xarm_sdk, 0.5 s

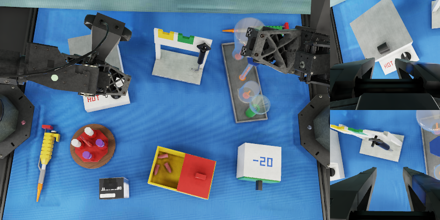R 100 -175 315, 59 30 -75, 3 -94 -35, 28. L 92 173 167, 43 16 -89, -20 -94 -28, 35. Camera -180 4 819, 27 0 -96, 3 -100 1
right.set_servo_cartesian([100.3, -175.4, 314.9, -155.3, -34.2, -12.4])
right.set_gripper_position(355)
left.set_servo_cartesian([92.1, 172.5, 167.5, -162.7, -22.0, -18.9])
left.set_gripper_position(436)

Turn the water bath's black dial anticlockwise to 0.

right.set_servo_cartesian([100.0, -178.7, 311.9, -156.4, -33.3, -10.8])
right.set_gripper_position(361)
left.set_servo_cartesian([85.5, 158.5, 159.1, -156.3, -11.7, -39.0])
left.set_gripper_position(324)
